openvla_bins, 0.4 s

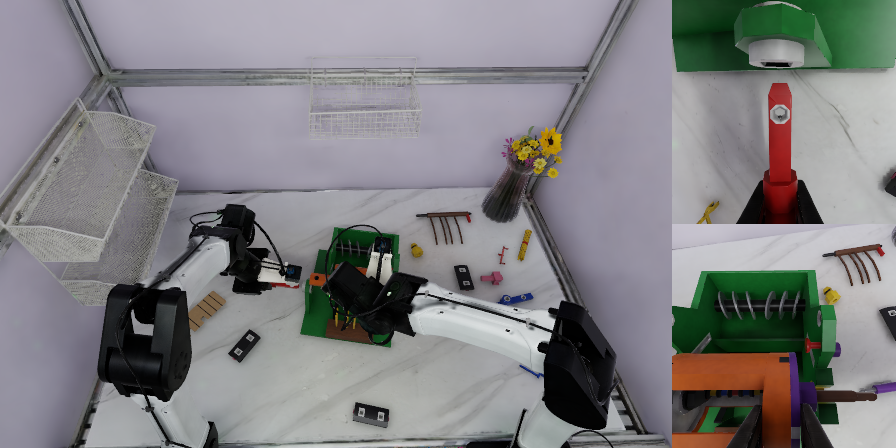R 86 130 824, 10 -12 99, 99 12 -9, 24. L -160 137 916, 29 43 85, -14 90 -41, 19. Camera 878, 0 -64 -77

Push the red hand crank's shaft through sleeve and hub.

128 128 128 128 128 128 0 128 128 128 128 129 128 0
